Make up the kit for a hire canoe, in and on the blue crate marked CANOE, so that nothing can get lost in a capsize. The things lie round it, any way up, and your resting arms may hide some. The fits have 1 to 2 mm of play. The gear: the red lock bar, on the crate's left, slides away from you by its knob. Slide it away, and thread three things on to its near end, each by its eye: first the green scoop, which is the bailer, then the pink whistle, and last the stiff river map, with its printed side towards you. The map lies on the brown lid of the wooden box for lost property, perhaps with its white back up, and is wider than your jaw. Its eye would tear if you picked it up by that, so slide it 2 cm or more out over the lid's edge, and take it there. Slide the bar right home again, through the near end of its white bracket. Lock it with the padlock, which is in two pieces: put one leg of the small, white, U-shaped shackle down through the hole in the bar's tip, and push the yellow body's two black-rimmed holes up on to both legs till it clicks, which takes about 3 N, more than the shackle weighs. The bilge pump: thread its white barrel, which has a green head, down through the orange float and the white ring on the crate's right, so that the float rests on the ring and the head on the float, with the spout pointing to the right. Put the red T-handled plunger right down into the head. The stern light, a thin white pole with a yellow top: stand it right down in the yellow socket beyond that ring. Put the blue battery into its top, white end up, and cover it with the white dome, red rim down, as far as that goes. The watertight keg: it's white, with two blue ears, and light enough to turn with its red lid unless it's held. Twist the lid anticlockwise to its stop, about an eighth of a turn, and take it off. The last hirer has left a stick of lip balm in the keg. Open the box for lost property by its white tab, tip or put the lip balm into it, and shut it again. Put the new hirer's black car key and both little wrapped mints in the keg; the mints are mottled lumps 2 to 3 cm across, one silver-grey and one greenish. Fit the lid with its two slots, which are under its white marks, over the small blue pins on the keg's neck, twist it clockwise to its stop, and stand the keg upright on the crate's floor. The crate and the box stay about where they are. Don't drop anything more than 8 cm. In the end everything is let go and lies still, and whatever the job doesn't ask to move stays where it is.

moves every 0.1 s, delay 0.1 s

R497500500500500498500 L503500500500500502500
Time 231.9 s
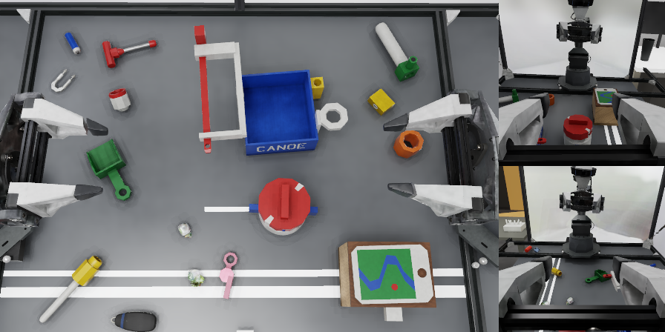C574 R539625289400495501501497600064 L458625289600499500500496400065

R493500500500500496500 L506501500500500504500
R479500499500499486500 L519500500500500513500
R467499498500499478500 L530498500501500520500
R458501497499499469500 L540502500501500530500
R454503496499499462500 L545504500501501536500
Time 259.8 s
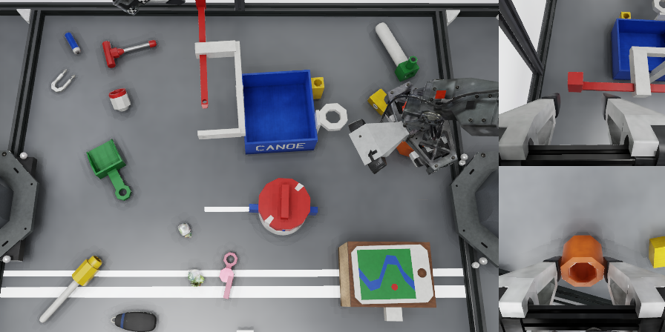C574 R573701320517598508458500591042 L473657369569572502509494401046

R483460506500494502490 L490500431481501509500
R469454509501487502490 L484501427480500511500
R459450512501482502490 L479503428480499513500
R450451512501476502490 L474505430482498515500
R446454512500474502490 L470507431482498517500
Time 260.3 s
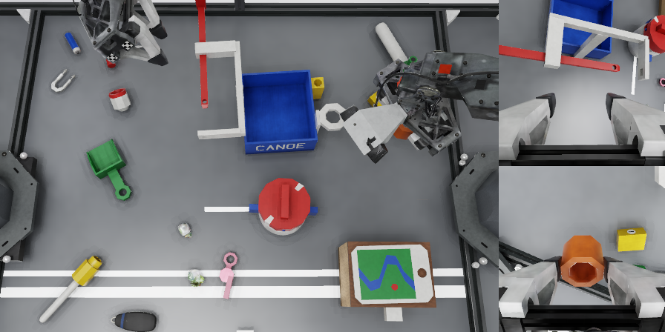C574 R564683323516598510443500582042 L467656339558579481515467407052

R441468509500471501490 L469511433483497519500
R437479508500469501490 L470516435484496521500
R445495505501474501490 L476524437486495524500
R454505503501479501490 L482531437486495526500
R470511502501487502490 L485537438489495529500
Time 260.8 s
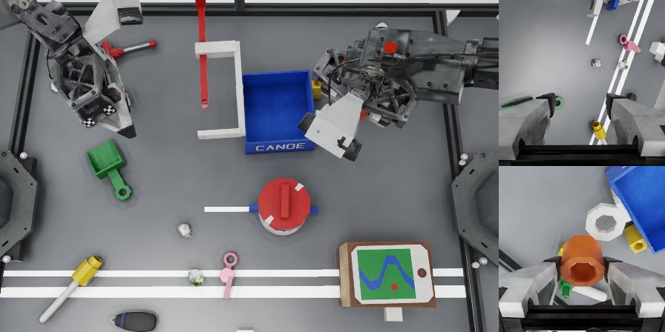C574 R542675326511598515415502552042 L455660310536587465536453419052

R482513502501493502490 L484539439492495530500
R490508502501497502490 L479542440495494532500
R494504500 L474543442499494532500
R496501499 L467542447504494532500
R497499499 L462542450507494532500
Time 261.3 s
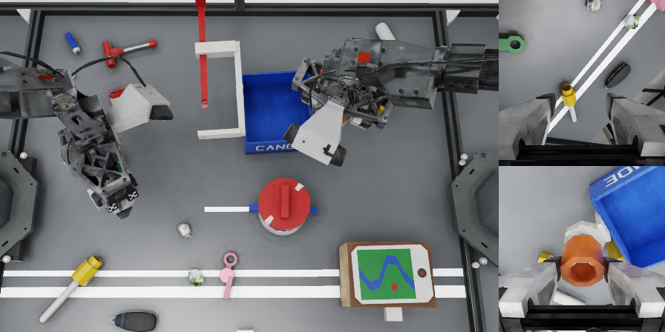C574 R536680327509598516411501545042 L447674283502591460564468430052

R497498499 L462540459508495527500
R497498499 L464538466509496523500
R498498499 L472533478507498515500
R498498499 L479530487505500510500
R498498499 L486522495503500507500
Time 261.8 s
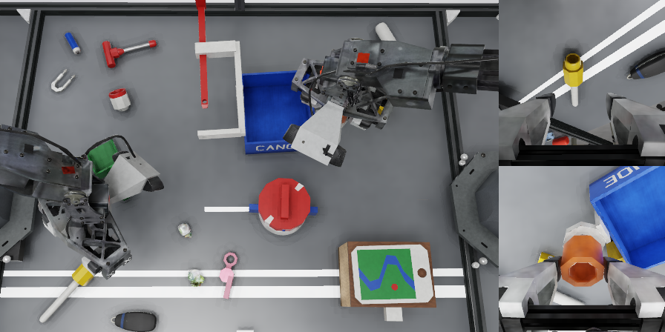C574 R536681327509598516411501545042 L435687266477592468574496433052

R498498499 L491516499501500505500
R498498499 L493511500501500504500
R498498499 L493509500501500504500
R498497499 L493508501501500504500
R498498499 L493508501501500505500
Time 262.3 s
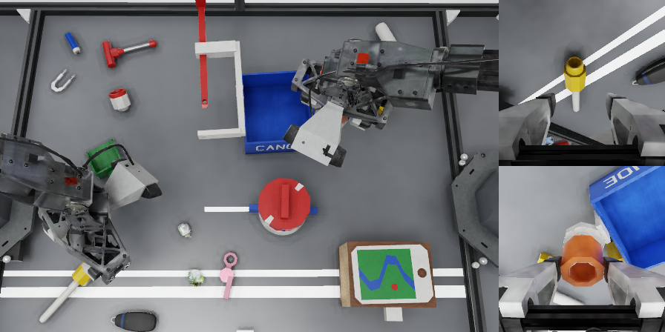C574 R536681327509598516411501545042 L434690265476592469575497434052

R498498500 L494508501501501505500
R498498500 L494507501501501505500
R499498500 L494507501501500504500
R499498500 L495506501501500504500
R499498500 L495506501501500504500
R499498500 L495506501501500504500
R499498500 L495506501501500504500
R499498500 L495506501500501504500
R499498500 L495506501500501504500
R499498500 L495506501501501503500
R499498501 L495507501501501503500
R499498501 L495506501501500503500
R499498501 L494506501501500504500
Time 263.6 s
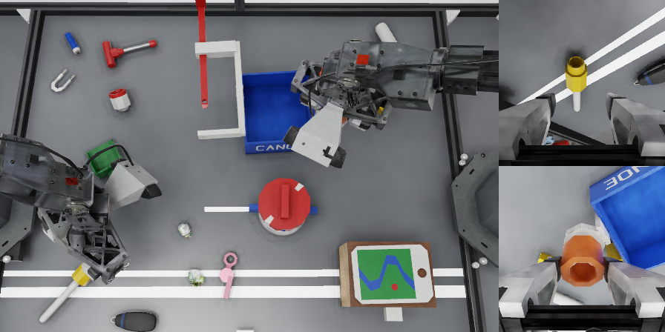C574 R536681326509598516410501544042 L433691265476592469575498434052

R499498501 L494506501501501504500
R499498501 L494506501501501504500
R499498501 L494506501501501504500
R499498501 L494506501501501504500
R499498501 L495506501501501504500
R499498501 L495506501501501504500
R499498501 L495506501501501503500
R499498501 L495506501501501503500
L495506501501501503500
L495506501501501504500
L495506501501501504500
R499501500 L495506501500501504500
R499502500499500501490 L495506501501501503500
R500505500 L495507501501500503500
R501508500 L495506501501500503500
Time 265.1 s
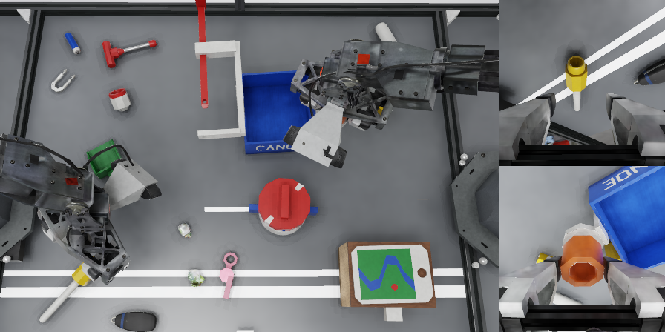C574 R536680326508598516410500544042 L433691265475592469575498434052

R502507500 L494506501501501504500
R504508499 L495506501501501504500
R505510499 L494506501501501504500
R505509499 L494506501501501504500
R505508500 L494506501501501504500
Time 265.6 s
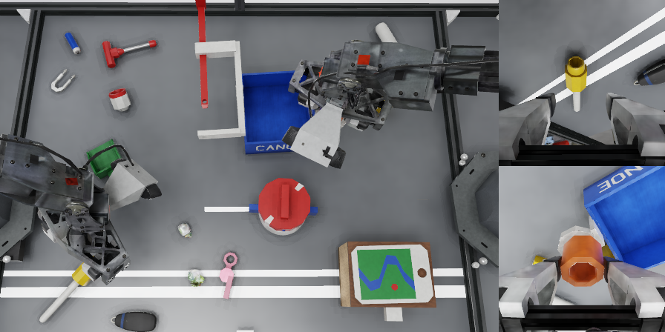C574 R535681326506598516410498543042 L433691265476592469575498434052

R505508500 L495506501501501504500
R505508500 L495506501501501504500
R505508500 L495506501501501503500
R506508500 L495506501501501503500
R504506500 L496506501501501503500
R503504500 L495506501501501503500
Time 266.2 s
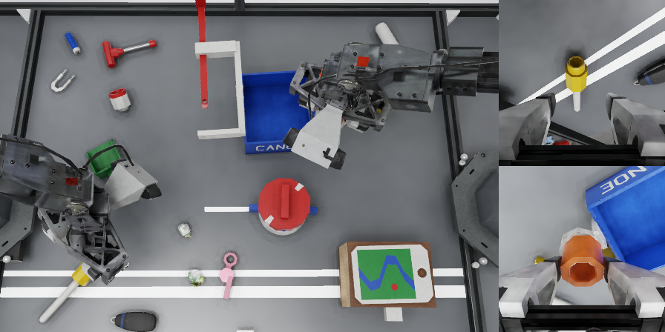C574 R535682326506598516410499543042 L433691265475592469575498434052

R503504500 L495506501501501504500
R503504500 L495506501501501504500
R502503500 L495506501501501504500
R502503500 L495506501501501503500
R502503500 L495506501500501503500
R502503500 L496506501501501503500
R502503500 L495506501501500504500
R502503501 L495506501501500504500
R502503500 L495506501501501504500
R502503500 L495506501501501504500
R502503500 L495506501501501503500
R502503500 L495506501501500503500
R503503500 L496506501501501503500
R502503500 L495506501501501504500
R502502500 L494506501501501504500
R502502500 L494506501501501504500
R502502500 L495506501501501504500
R502502500 L496505503499501505500
R502502500 L498503504497501507500
R502502500499500499514 L502501507493500510500
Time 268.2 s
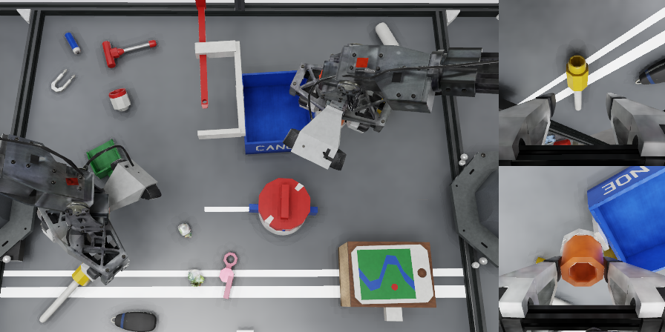C574 R535683326507598516410499543042 L433691265474591468575498433052

R502502500499500499514 L506500509490500512500
R501500500499501500512 L503506506492499510500
R500497500 L499511501495499508500
R499489498 L496512499497500506500
R498481497 L495511499499500504500
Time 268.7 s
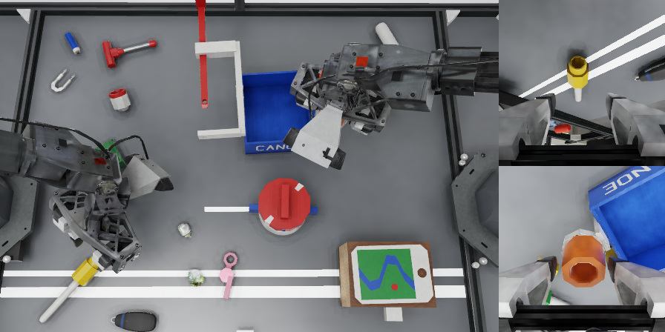C574 R536683326508599515410501544054 L434691267465584459575499434052

R499473500501497502500 L496508500499500503500
R499468504501494503500 L495507501500500504500
R511474515501485504500 L494507501500501504500
R522483526502478505500 L494507501500501504500
R538494536504473505500 L495506501500500504500
